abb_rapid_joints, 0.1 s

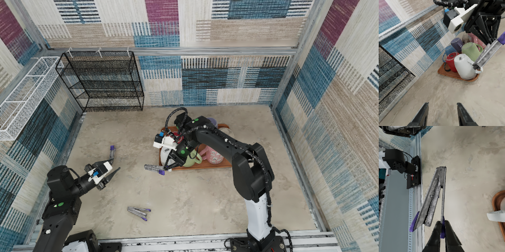R joints 34 114 96 -64 -48 -30, 267 29 160, -34 68 -65, 82 -13 -56, 6. L joints 13 44 19 4 54 49, 267 228 190, 72 -66 -22, -66 -56 -50, 39. Camera -123 -58 883, 64 -1 -77, -3 -100 -2
T_ROB_R: MoveAbsJ [34.2,113.5,96.4,-63.7,-48.1,-30.4], vmax, fine, tool0;
T_ROB_R: g_MoveTo 5.6;
T_ROB_L: MoveAbsJ [13.5,44.2,19.3,3.5,53.6,48.9], vmax, fine, tool0;
T_ROB_L: g_MoveTo 39.5;

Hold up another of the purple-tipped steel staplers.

T_ROB_R: MoveAbsJ [34.0,113.2,96.2,-66.0,-49.7,-31.2], vmax, fine, tool0;
T_ROB_R: g_MoveTo 0.0;
T_ROB_L: MoveAbsJ [12.5,45.4,21.2,9.0,64.3,64.0], vmax, fine, tool0;
T_ROB_L: g_MoveTo 40.3;
